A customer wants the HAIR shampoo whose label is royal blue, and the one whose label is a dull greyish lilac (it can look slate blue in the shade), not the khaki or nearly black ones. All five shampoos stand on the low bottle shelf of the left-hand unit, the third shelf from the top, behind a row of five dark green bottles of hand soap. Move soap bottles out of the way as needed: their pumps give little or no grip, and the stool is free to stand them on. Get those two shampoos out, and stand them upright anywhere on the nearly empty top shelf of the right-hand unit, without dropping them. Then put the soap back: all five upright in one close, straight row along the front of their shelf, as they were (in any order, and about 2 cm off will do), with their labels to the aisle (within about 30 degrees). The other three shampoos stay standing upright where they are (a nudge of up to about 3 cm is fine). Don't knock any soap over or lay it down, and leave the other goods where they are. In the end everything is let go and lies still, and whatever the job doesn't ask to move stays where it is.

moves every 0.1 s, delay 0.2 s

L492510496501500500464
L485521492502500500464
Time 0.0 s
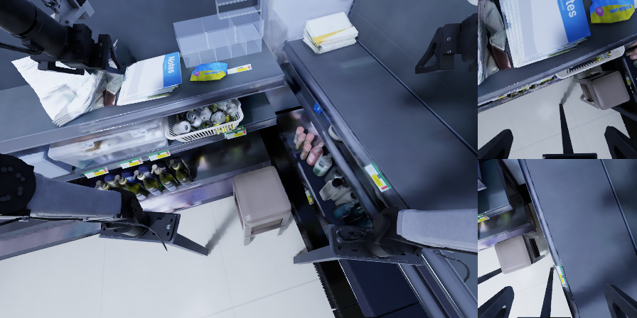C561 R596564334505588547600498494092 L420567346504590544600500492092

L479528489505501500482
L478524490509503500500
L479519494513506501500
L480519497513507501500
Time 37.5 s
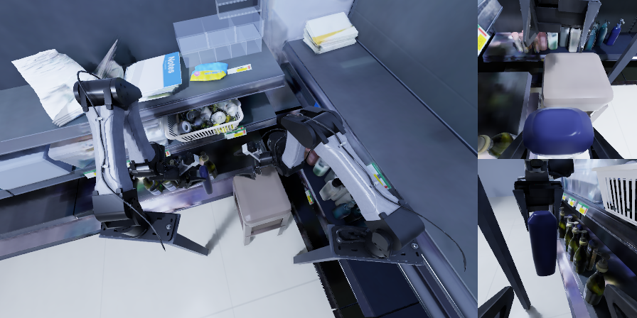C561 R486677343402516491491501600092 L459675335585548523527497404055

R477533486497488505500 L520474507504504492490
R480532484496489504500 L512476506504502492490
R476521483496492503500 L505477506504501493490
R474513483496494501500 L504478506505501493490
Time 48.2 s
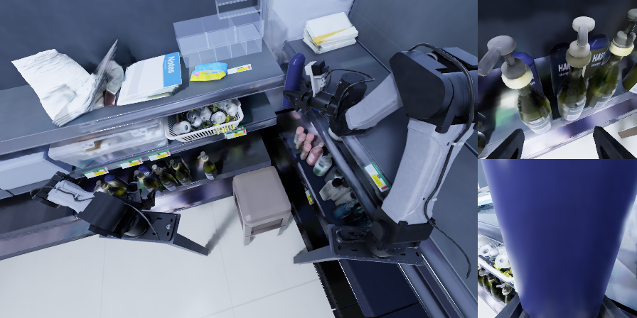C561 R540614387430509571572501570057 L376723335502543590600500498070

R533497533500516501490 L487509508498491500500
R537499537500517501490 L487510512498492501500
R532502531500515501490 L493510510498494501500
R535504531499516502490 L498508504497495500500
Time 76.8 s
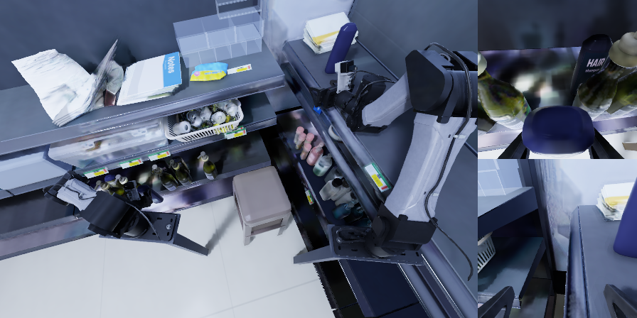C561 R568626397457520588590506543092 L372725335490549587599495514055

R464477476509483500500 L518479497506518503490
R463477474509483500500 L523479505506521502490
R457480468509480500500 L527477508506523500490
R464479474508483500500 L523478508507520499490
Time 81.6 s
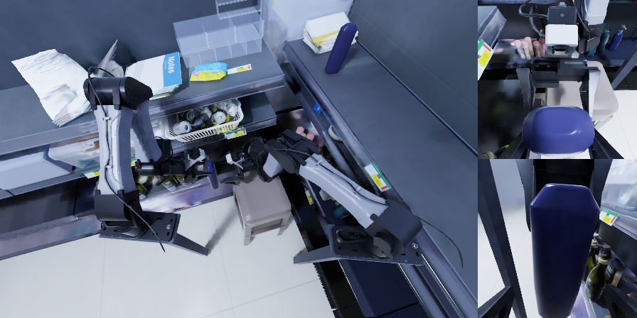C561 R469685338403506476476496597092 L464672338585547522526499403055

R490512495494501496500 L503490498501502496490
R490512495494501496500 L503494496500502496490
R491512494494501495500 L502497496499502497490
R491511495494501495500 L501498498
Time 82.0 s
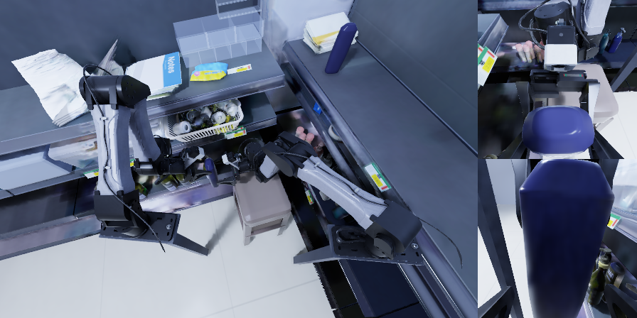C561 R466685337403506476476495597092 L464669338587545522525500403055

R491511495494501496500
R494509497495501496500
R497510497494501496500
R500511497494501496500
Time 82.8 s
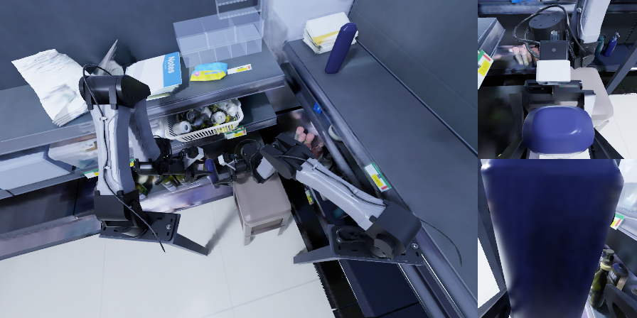C561 R463686337403507477477498597092 L465668337588543520523498403055

R500508496496500498500
R501506497
R500502499
R499497502
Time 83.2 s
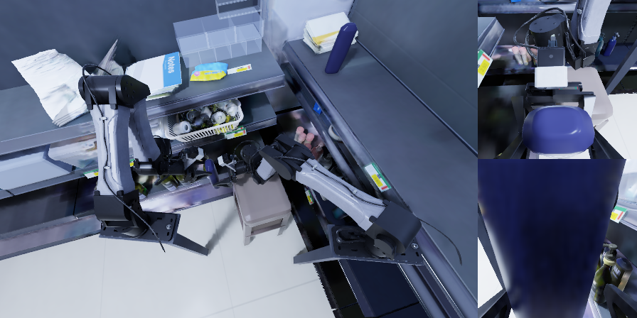C561 R463689336403509477477503597092 L465668337588543520523498403055

R498495502
R499495502
R499496501
R499496501
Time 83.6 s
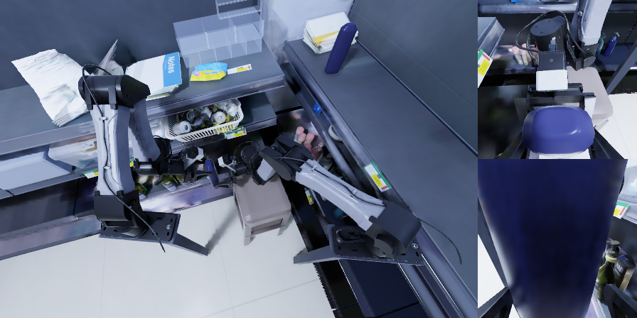C561 R463689336403509477477503597092 L465668337588543520523498403055

R499497501
R499497501
R499497501
R499497501
R499497501
R500498501
R499497501
R500498501
R499497501
R499498501
R500498499501500500460
R501498497501500500460
R501498497501500500460
R501498499501501500460
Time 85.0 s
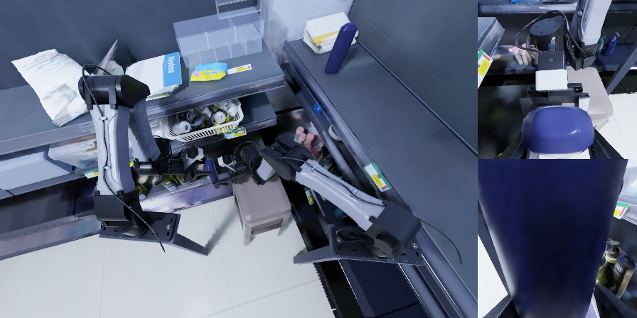C561 R463689335403509476476503597058 L464668338588543521523500403055

R501498499501501500460
R501498499501501500460
R501498499
R500497500
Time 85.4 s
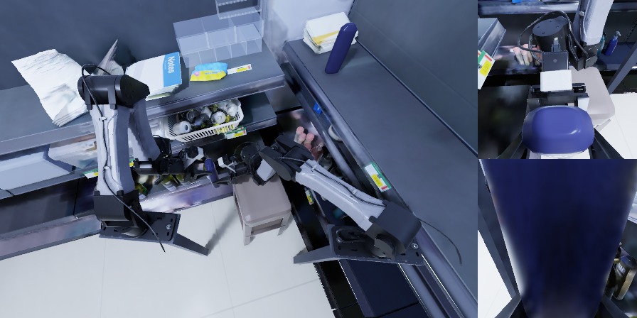C561 R463689335403508476476503597057 L465668338588543521523500403055

R500498500
R500498501
R500498501
R499498501
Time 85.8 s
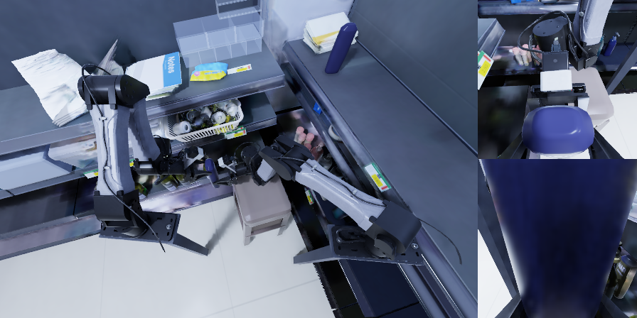C561 R463689334403509476476504597057 L465668337588543520523499403055

R499498501
R499498501
R499499501
R499499501 L500501501500499501517
R499499501 L500501501500499501517
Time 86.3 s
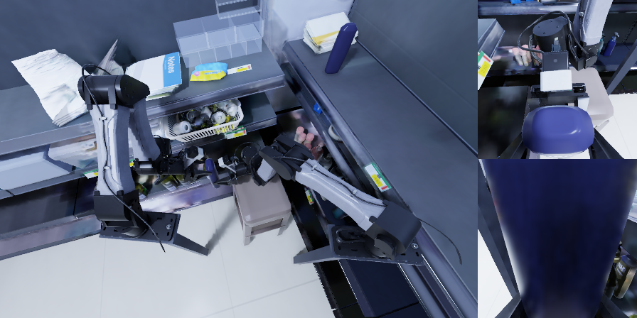C561 R464689334403509476477504597057 L465668337588543520523499403055

R499499501 L500501501500499501515
R498496500 L499502499
R498495499 L499503498
R498495499 L499503498
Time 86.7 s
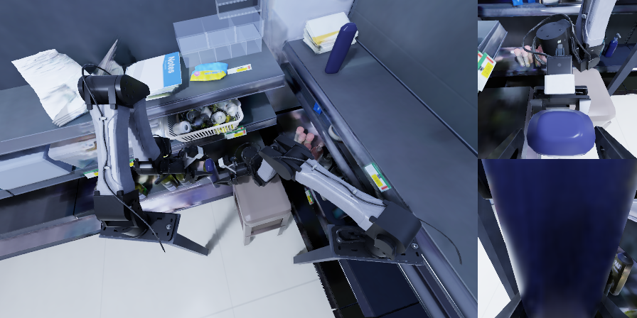C561 R464690335403510479479503598057 L465667338588542521524500403070

R512492503500500502490 L487504496499498501500
R525489506500502501490 L474505494499496501500
R535481510500505502490 L465512493499494501500
R539468517503506504490 L463517493500494501500
R535454523507506507490 L468521490499496500500
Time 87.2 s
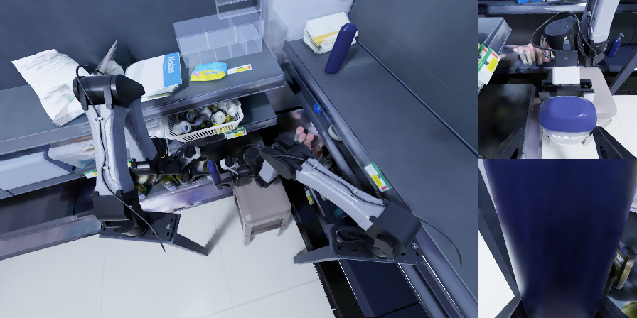C561 R470693333403514481482510598057 L458668339586543528530501405070

R528442525509506508490 L480532491497496499500
R523438524510506508490 L489541490495496497500
R521439521509506507490 L496546491495495497500
R515453515508504506490 L498532496498496498500
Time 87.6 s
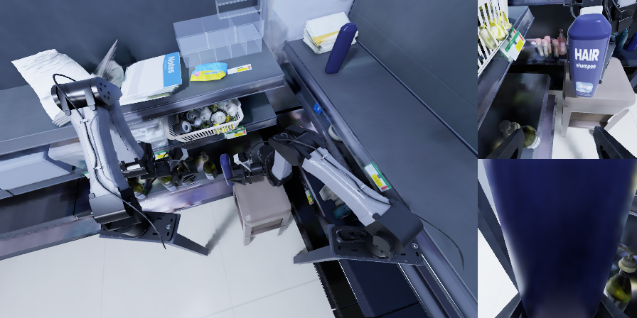C561 R481684339401514491493510599057 L448676341582544535539501408070

R515456515507505505490 L495529505500494499500
R518456516505507504490 L493532510501493499500
R522451518504509503490 L493542510499491499500
R516456520506508504490 L495534505498492499500
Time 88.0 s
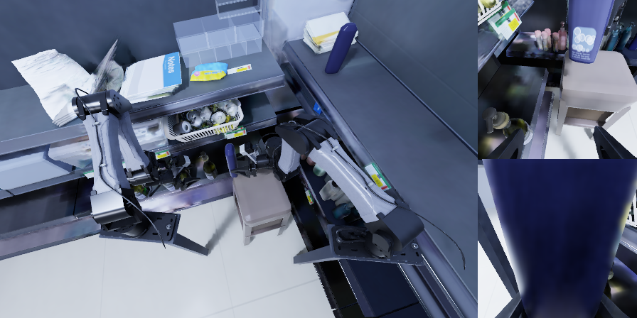C561 R486673341401512496497507600057 L447686341582543539542501409070

R516453523507510504490 L494533504498492499500
R518453521506510503490 L492536508498491500500
R522451519504511502490 L491545509498489501500
R517458520505509503490 L493536504497491501500
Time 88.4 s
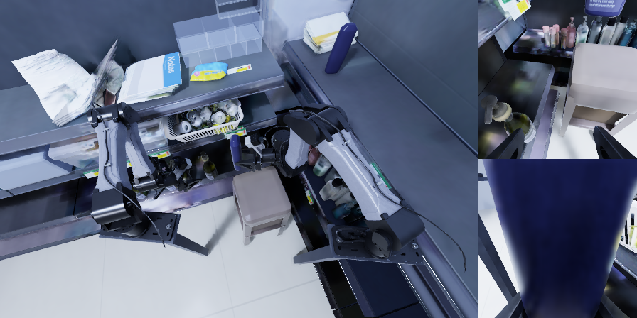C561 R492661345401512505506506600057 L445698346579541545549502413070

R518458522505510503490 L494535504497490500500
R520459520503511502490 L492536509498490501500
R524455518502512502490 L491544512498488501500
R519461518502510502490 L493535506497490501500
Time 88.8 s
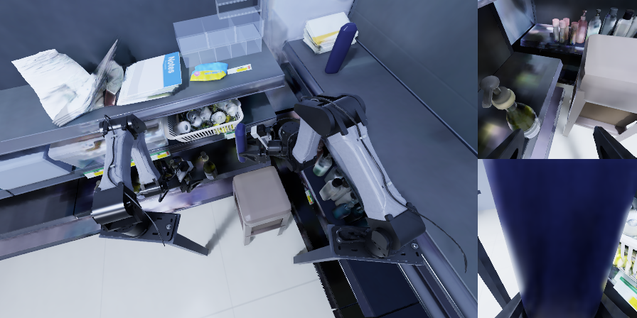C561 R496652349401511513513503599057 L444707348576541551555501417070

R519461520502510502490 L494529509496489500500
R522464519499511501490 L494526516497488500500
R526462518498512501490 L493529523497486501500
R522468517499510501490 L496524515497489501500
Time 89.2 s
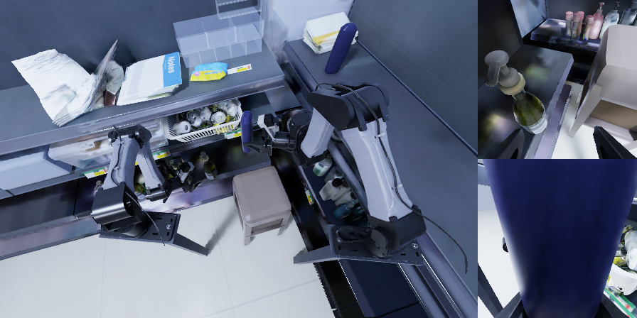C561 R501641353403510521521501598057 L441715354571541558563500422070

R523468519499511501490 L497519510496490501500
R526470519498513501490 L497517508496490501500
R532468520497515501490 L497519510497490501500
R526472518499512501490 L498516507498492501500
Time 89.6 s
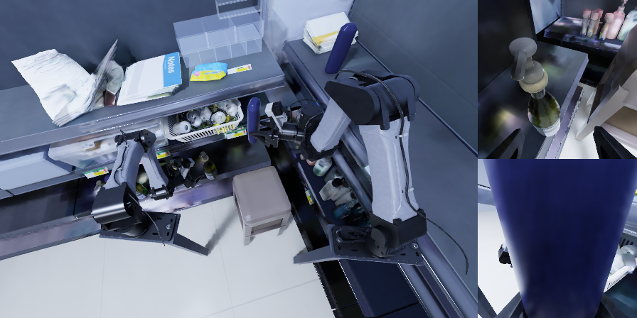C561 R508631358406510532532500595057 L439720361565542564571500429070

R528473520500513502490 L499513500498494501500
R531476520499514501490 L500511495498496501500
R537475522498516501490 L501511492498498501500
R531477519499514502490 L502511491
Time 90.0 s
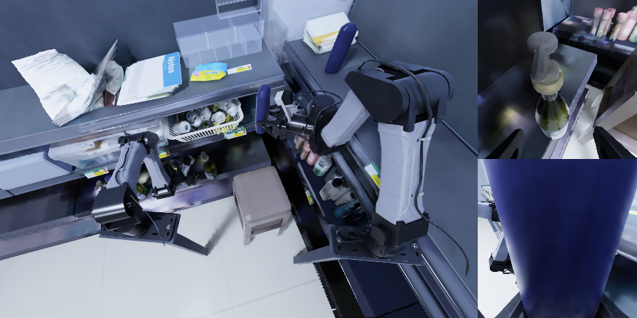C561 R515624363410510542542500591057 L439721364562542566573499432070

R533477521500515502490 L502510491
R535481521499516502490 L502509492
R542480523499518502490 L501505497
R535481520500515502490 L499501501
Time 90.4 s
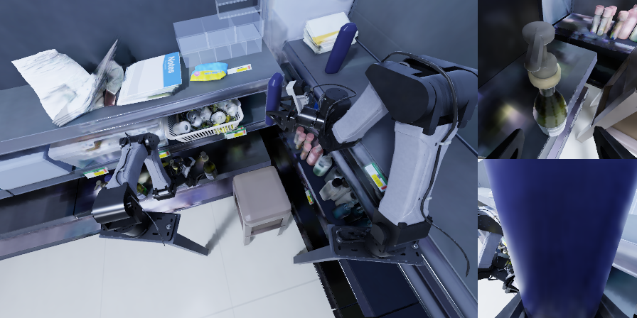C561 R523619368415510552552501585057 L439723362561544566574498433070

R536482521501516502490 L499499503
R538485521501516502490 L499499502
R544486524501518502490
R549485527502520502490
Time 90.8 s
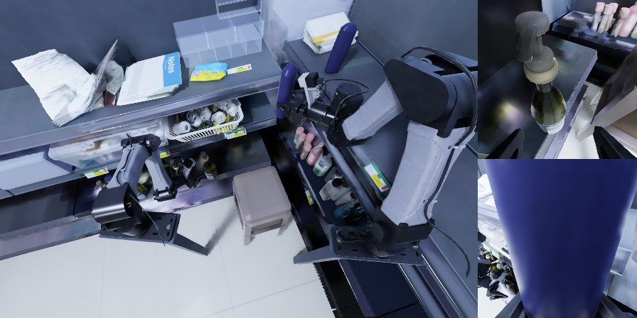C561 R532617374423510563563501577057 L439724362561544566574499433070

R550484527503521502490
R548482527504521502490
R549480528505520502490
R550479530506521502490
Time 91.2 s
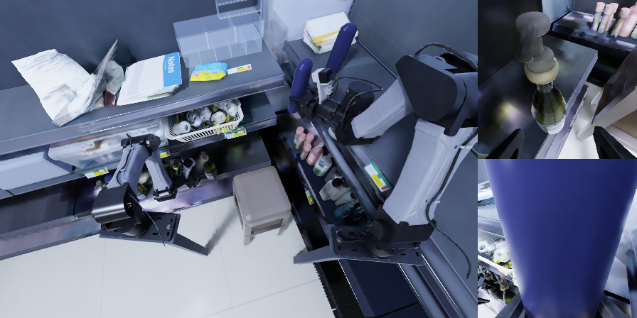C561 R547618381438513577578502562057 L439724362561544566574499433070

R550477531507521502490
R551477533507521502490
R551479532506521502490
R553483531505521502490
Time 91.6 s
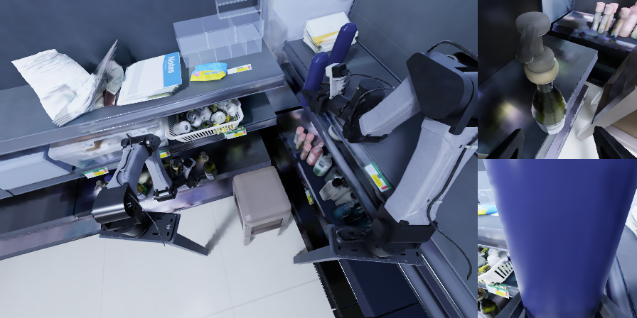C561 R558616387451511586587501550057 L439724362561544566574499433070

R553487530505521503490
R554490530504522503490
R554493530503522503490
R554496529503522502490
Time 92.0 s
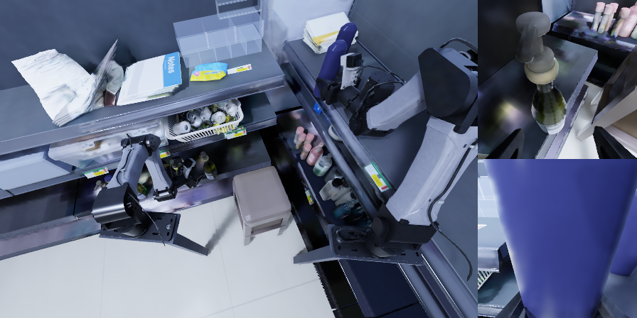C561 R572612395467509594594499533057 L439724362561544566574499433070

R554496528504521502490
R551497526504520502490
R541497519504516502490
R532502514504512502490
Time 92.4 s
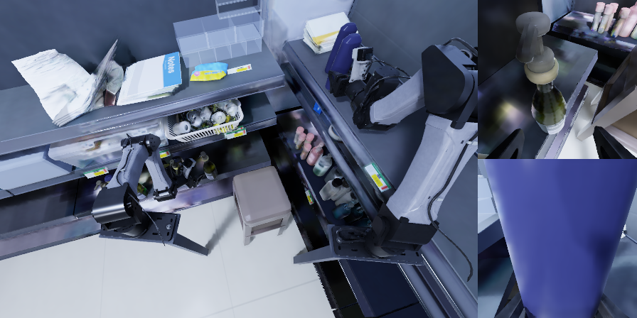C561 R584613403484509598599499516057 L439724362561544566574499433070

R525506512504508502490
R522508511505507502490
R521504510506506502490
R519497509508506501490
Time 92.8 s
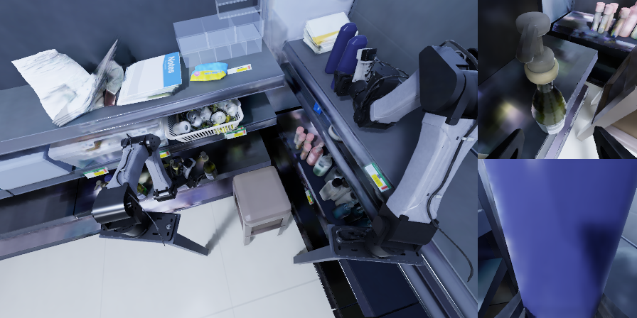C561 R589619405490512599600500510057 L439724362561544566574499433070

R517492509509505501490
R516495507508505500490
R515498506507505501490
R515501505507505501490
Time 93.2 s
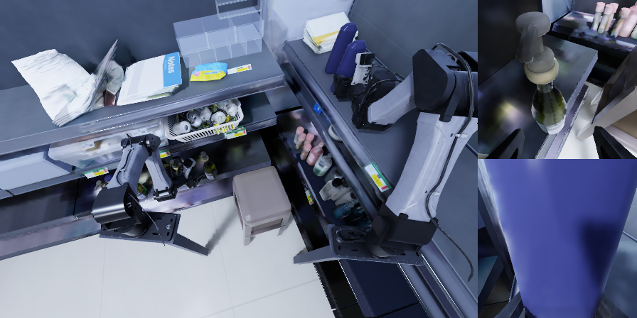C561 R590621407491511599600500509057 L439724362561544566574499433070

R515502504506505501490
R515502504505504501490
R514502503504504501490
R514502503503504501490
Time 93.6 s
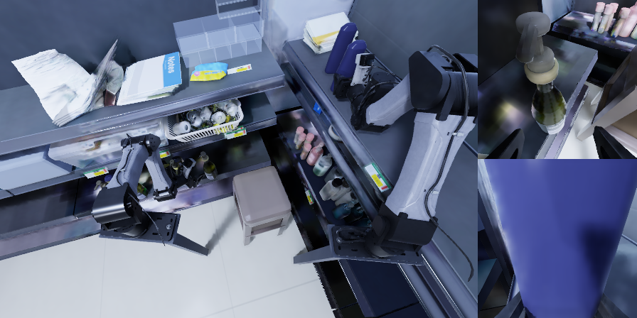C561 R591621407492508599600500508057 L439724362561544566574499433070

R514502503503504501490
R514502503503504501490
R512502502502504501490
R509502500501503501490
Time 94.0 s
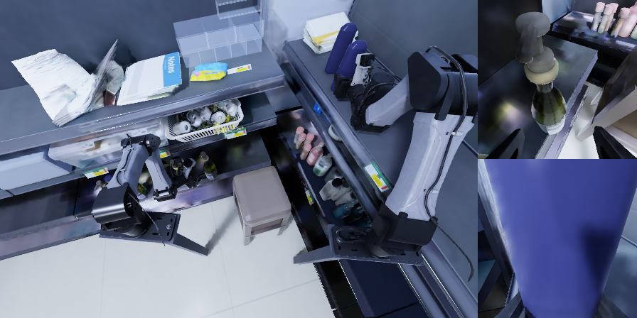C561 R592621408493506600600500507057 L439724362561544566574499433070

R505502500
R503502500
R502502500
R502502500
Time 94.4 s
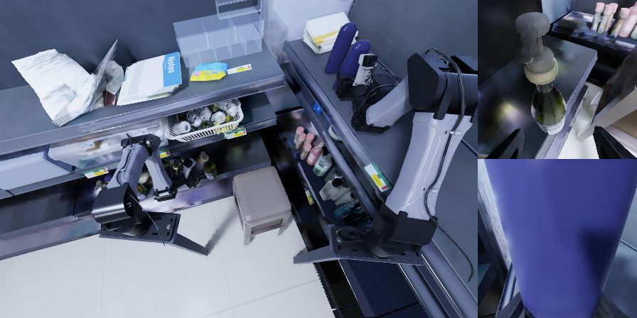C561 R594621408494505600600500506057 L439724362561544566574499433070

R501502500
R501502500
R500502500
R500502500
R500502500
R500502500
R500502500
R500502499
hold
R500502499
hold
R499502500
hold
R499502500
R499502500499500500536 L500499500500500500486
R500502500499500500536 L500499500500500500486
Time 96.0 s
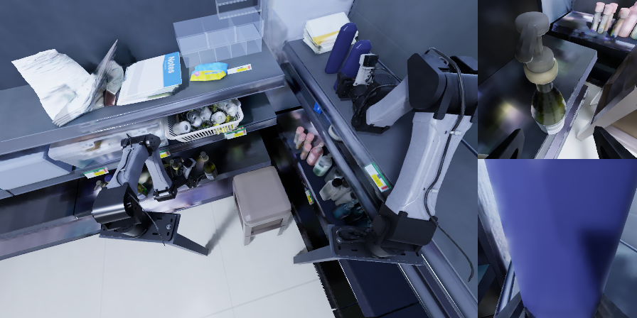C561 R594621408495505600600501505060 L439724362561544566574499433067

R499502500499500500528 L500499500500500500493
R498502500
R496502500
R496502500
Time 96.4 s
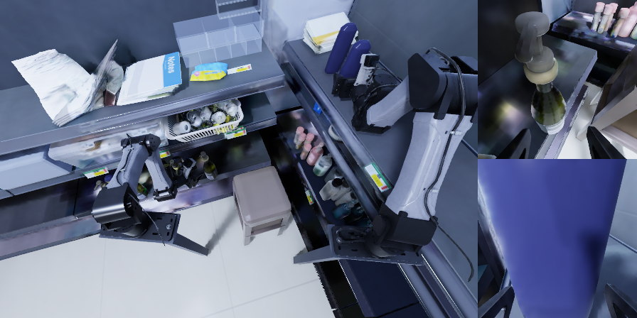C561 R595621408496505600600501504091 L439724362561544566574499433057

R497500489497498500500 L505499510501496501500
R497498478495497500500 L510499519501492501500
R497496469494496500500 L513499526501491501500
R499487468495496499500 L510498530502490501500
R498479474498495498500 L504498527501489500500
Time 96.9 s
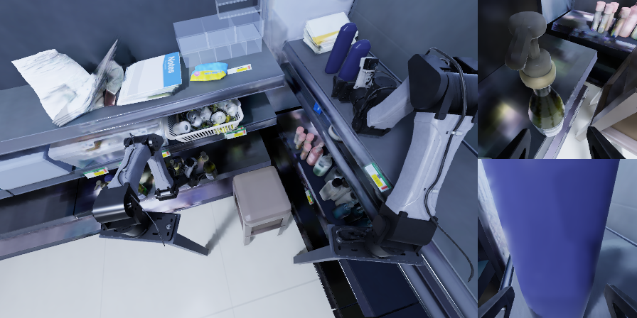C561 R595624403497511599600502503091 L443724365560545566574498433057

R495483478498494498500 L501498523501490500500
R493490482497494498500 L499497518502491500500
R492495484496494499500 L500497517502493500500
R492495485497495499500 L500497515502494500500
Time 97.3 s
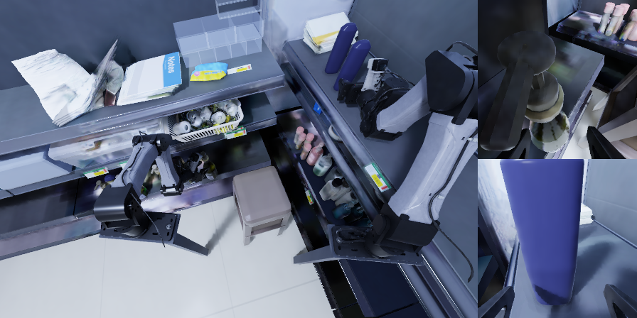C561 R597620397496512599600502504091 L446725371556545569578498438057

R493493485497495499500 L500497515502495501500
R494492485498495498500 L501498514501496501500
R494491485498495498500 L501498514501496501500
R494492485498495498500 L501498515501496500500
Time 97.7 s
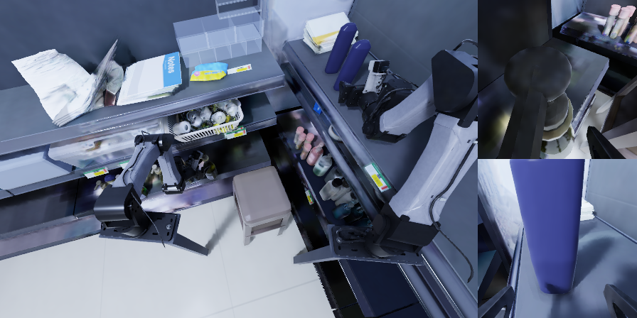C561 R597620394495515599600502505091 L446724374555545570579499439057

R493494488498495499500 L500498513501496500500
R493494491499495499500 L499498511500496500500
R493495492499496499500 L498499507500496500500
R493495492499496499500 L498499507500497500500
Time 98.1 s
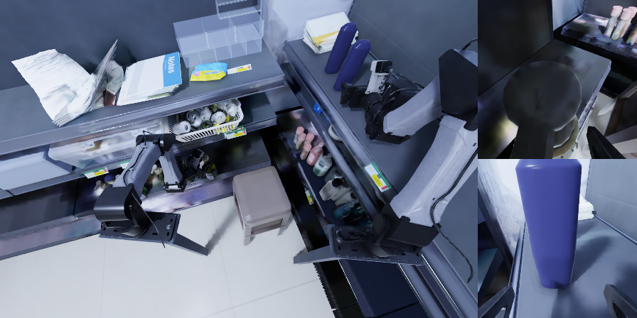C561 R597619392494516599600502505091 L447724375555544571579499439057

R493495493499496499500 L499498507500497500500
R494494493499496499500 L499498507500497501500
R495494495500497499500 L499498506
R497497497 L499497505
